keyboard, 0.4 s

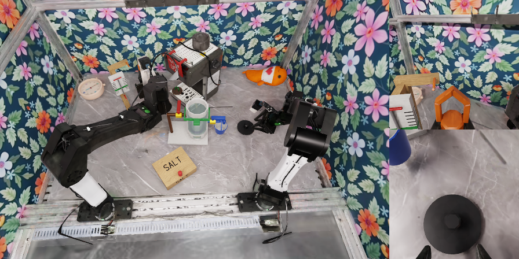R 265 810 531, -60 74 30, 45 -1 90, 39. L -195 556 591, -47 1 88, 88 3 47, 17. Camera 875, -1 85 53, 100 1 0

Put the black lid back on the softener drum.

L> a25 f28 w13 q6 x17
